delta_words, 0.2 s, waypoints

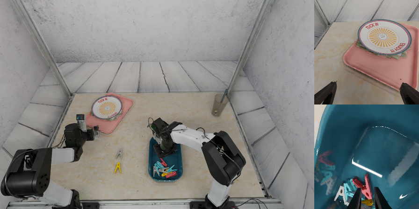R 24 825 396, -17 99 3, 88 14 46, 22. L -387 786 540, -5 45 89, 100 2 5, 93. Camera 875, 0 74 67, 100 0 0

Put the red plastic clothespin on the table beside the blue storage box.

R left 1 down 1 near 2 tipaway 0 close 1 L tipaway 0 open 1
